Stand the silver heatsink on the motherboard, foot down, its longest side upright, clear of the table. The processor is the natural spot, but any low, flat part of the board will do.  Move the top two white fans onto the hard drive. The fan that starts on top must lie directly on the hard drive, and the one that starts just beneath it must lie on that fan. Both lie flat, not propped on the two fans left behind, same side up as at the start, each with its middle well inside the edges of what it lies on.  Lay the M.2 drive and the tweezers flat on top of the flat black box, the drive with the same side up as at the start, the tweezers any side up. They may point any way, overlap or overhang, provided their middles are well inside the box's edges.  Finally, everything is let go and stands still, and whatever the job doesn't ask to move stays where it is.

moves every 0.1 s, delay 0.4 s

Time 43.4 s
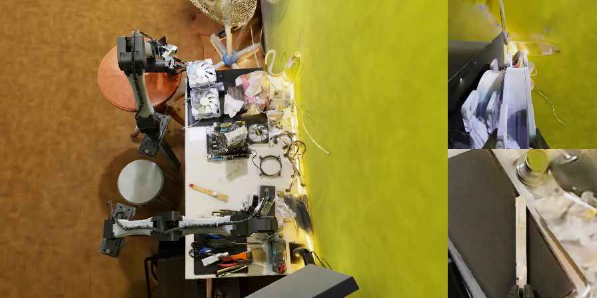C573 R543813274545583534580479444005 L458800442600505504505400502025

R501498500
R501498500
R501498500
R501498501
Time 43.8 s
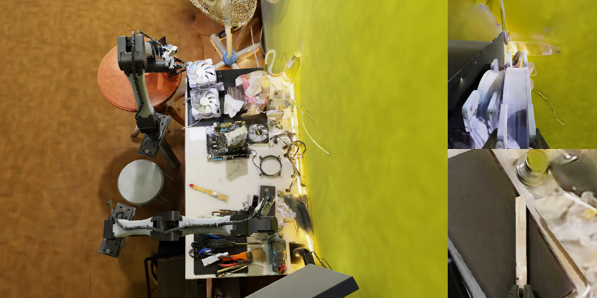C573 R543813274545583534580479444005 L458800442600505504505400502025

R501497501500500499514 L500502500500500500530
R501496500500500499514 L500504500500500500530
R501495500500500499511 L500506500500500500525
R501497500 L500507500
R498489498 L500506500
R494481496 L500504500
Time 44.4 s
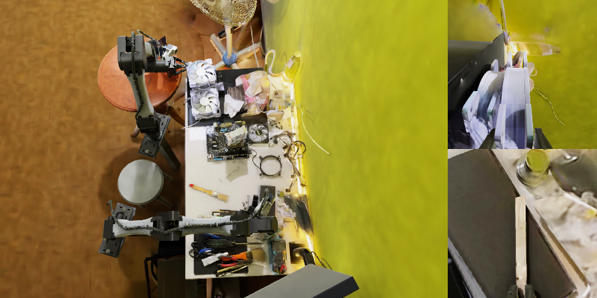C573 R543813274545583534580479444007 L458800442600505504505400502028

R491475497501506502511 L500502500
R488474498501512504511
R487487501502519508514 L491501500502497500500
R486502502503524511509 L483501500501494500500
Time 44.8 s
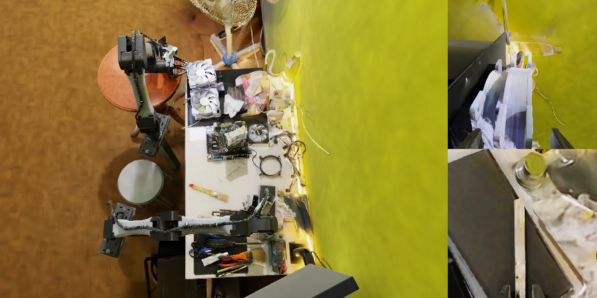C573 R543812274546582534580478444018 L458802442600505504505400503053

R486515506503527512514 L472501499501489500500
R486520508503528512509 L463501497500485500500
R489517507503530510513 L466492495500486500500
R493510505503531506509 L471482496501488500500
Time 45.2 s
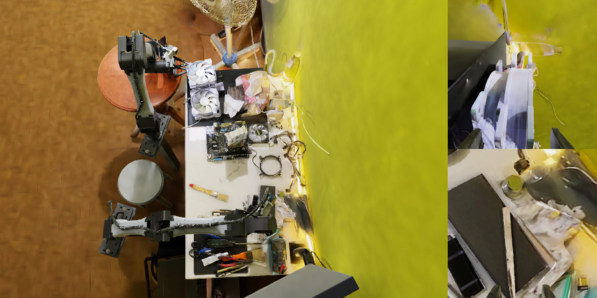C573 R542800273550581532576477439032 L458802442600505504505400503053

R495507504504532504514 L482471499503493501500
R496506503504532502509 L488465497502495501500
R497506504504532501513 L494474496
R497506504503532500509 L496483496
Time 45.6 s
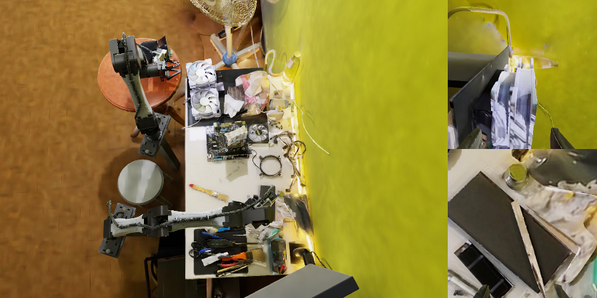C573 R537802277547585523559488420051 L446803442598505519505400505053

R497507504503532499514 L498492496
R497507504504532498509 L499495496
R497509503504532497513 L498495496
R497510502504532496509 L498495497
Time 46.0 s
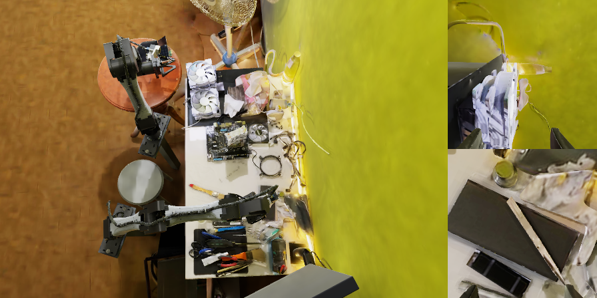C573 R535802279549586514539493408065 L443795443597506524505400502053

R498513501503528496510 L499495497
R499515499502523496505 L500496497
R500514498501518496500 L500498497
R501514496500513496500
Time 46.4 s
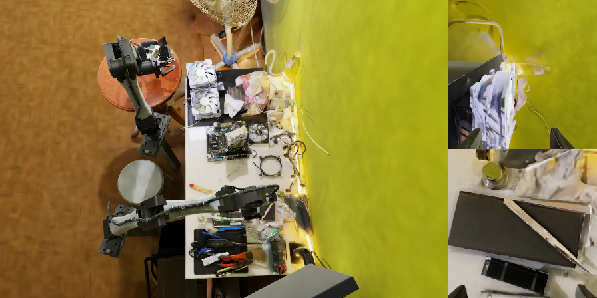C573 R534804283552586503510498400084 L442794442597506525505400504053

R502513496499509497500
R502512497498506497500
R502512498498504498500
R501515497497504499500 L500502500
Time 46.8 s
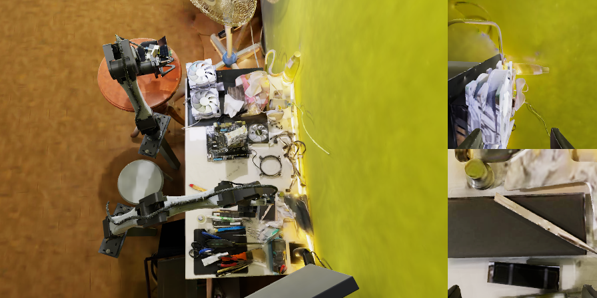C573 R532807284553585497491502400091 L442793442597506525505400503053

R500514498497504499500 L500502500
R500514498497503499500 L500502500
R499514497497503500500 L500502501
R498513498497503500500 L500502501
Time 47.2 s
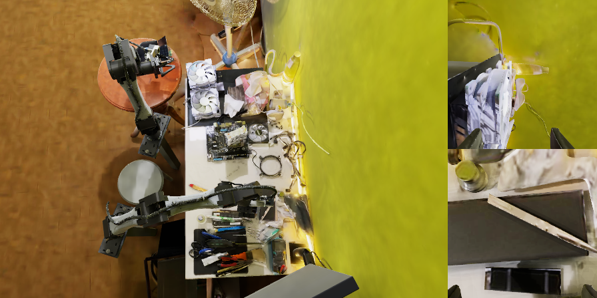C573 R533809284554584496488503401091 L442793441597506525505400503053

R499511498497503500500 L500502501
R498512498497503500500 L500502501
R498510498497502501500
R499509499
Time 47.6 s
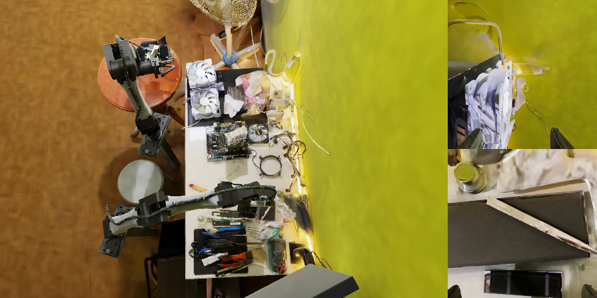C573 R533809284555583496487503401091 L442793441597506525505400503053

R500506499
R500507499
R500507499
R500507500
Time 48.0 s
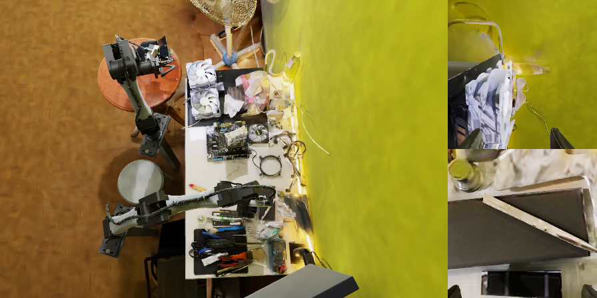C573 R533810284556583493486501401091 L442793441597506525505400503053

R500506500
R500504500
hold
R501498500
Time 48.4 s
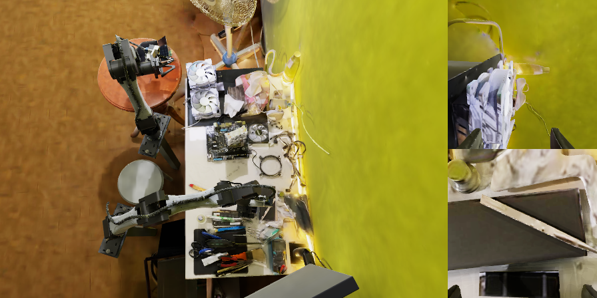C573 R533811283556583492485500401091 L442793441597506525505400503053

R501498500
R501498500
hold
hold
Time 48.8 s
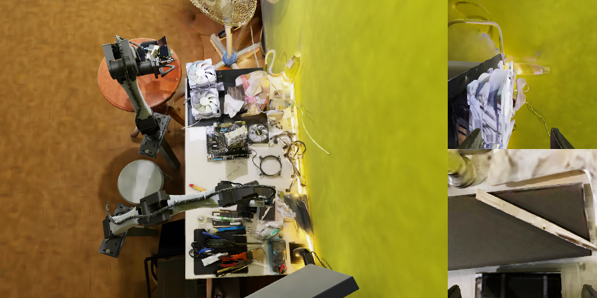C573 R533812283555583492485500401091 L442793442597506525505400503053

hold
hold
hold
R499504500
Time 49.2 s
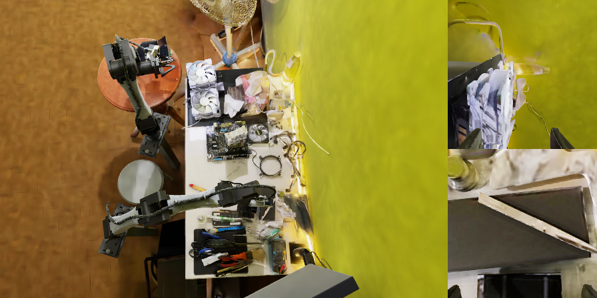C573 R533812284555583492485500401091 L442793442597506525505400503053

R498507500
R499510501501500500500
R498513501
R498513501
R498514500
R499514501
R499512501
R497514501500501501500
R496514500500501502500
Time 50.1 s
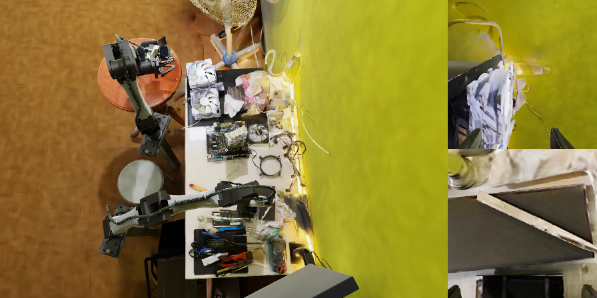C573 R533813284555583492485501401091 L442793442597506525505400503053

R495513500
R496511500
R496509501
R497508501
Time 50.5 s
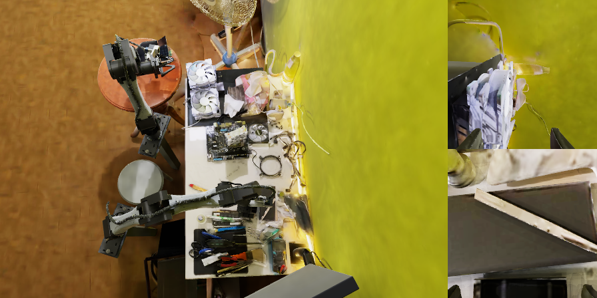C573 R533815284555583492485501401091 L442793442597506525505400503053

R497508501
R497508500
R497507501
R498504501
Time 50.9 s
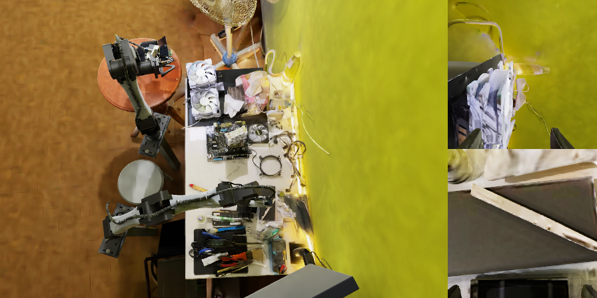C573 R533816284555583492485500401091 L442793442597506525505400503053

R498503501
R497503500
R497503500
R497503500
R496503500
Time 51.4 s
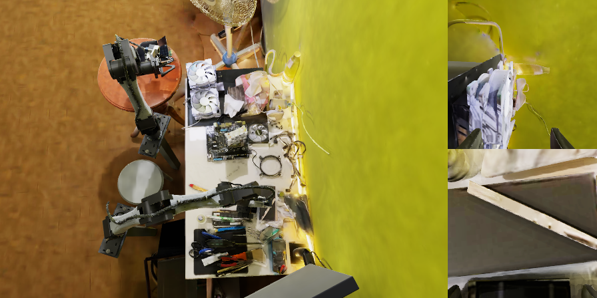C573 R533817284555583492484501401091 L442793442597506525505400503053

R496503500
R497503500
R497503500
R497503500
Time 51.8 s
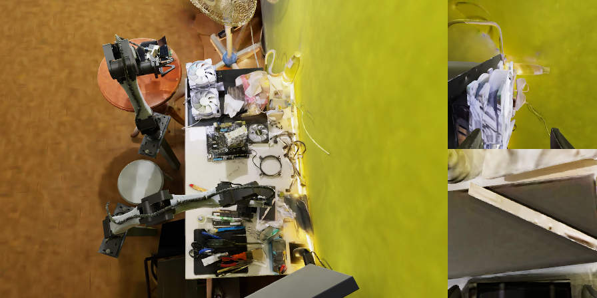C573 R533817284555583491484501401091 L442793442597506525505400503053

R497503499500500502473
R497503499500500502473
R497503499500500502485
R497503499500500502489
R497503499500500502489
R497503499500500502489
R500496500500500500490
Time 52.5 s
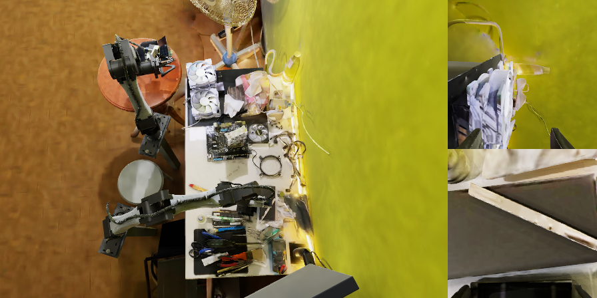C573 R533817284556583491484501401076 L442793442597506525505400503053

R503489501500500498490
R504476501
R504464501
R513461509500500496490
R526458516500499492490
R531461516501500489490
R529472517501500489490
R526481513500501491490
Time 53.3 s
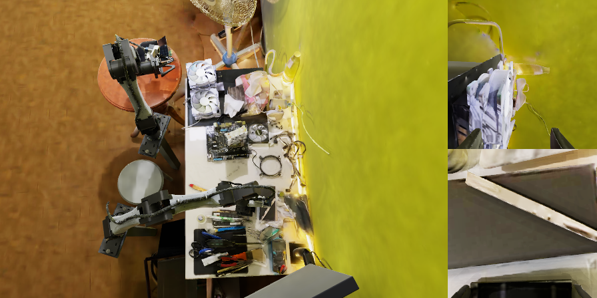C573 R531816284551586491484500401076 L442793442597506525505400503053

R529481513500501490490
R529477512500501489490
R526473510500501488490
R523472506500502488490
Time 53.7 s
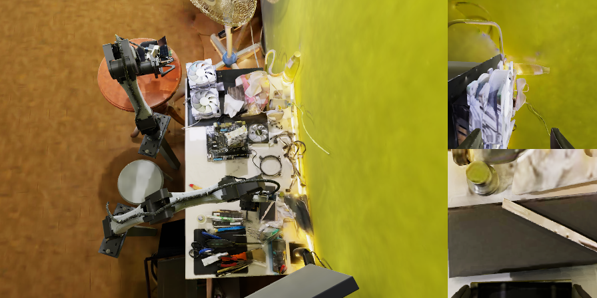C573 R536811289552585493486501401076 L442793442597506525505400503053

R521475504500502489490
R521479503500502489490
R522481504499502489490
R522482505499502489490
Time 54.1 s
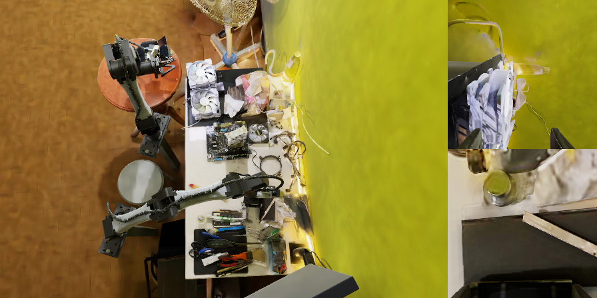C573 R539813292553585494487501401076 L442793442597506525505400503053

R522481505500502489490
R519480504500501490490
R517480502500502490490
R516480501500502490490
